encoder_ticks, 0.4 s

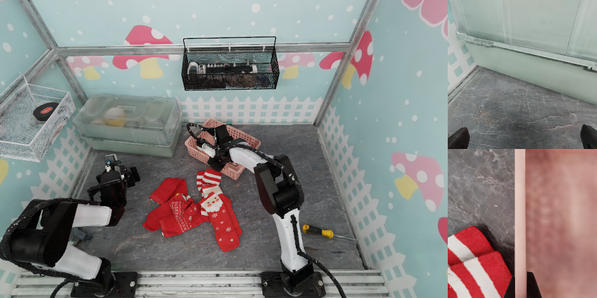R joints 27 124 93 -30 -8 -29, 456 -39 66, 36 35 -87, 82 -55 12, 6. L joints -7 89 21 50 -24 -6, 387 333 118, 90 31 -29, 32 -95 -2, 94. Camera -120 -78 881, 62 0 -78, 0 -100 0
2356,3461,3109,1707,1954,1720,6,1969,3058,2292,2615,1779,1983,94

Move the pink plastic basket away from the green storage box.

2356,3444,3147,1654,1954,1719,0,1969,3058,2292,2615,1779,1983,94
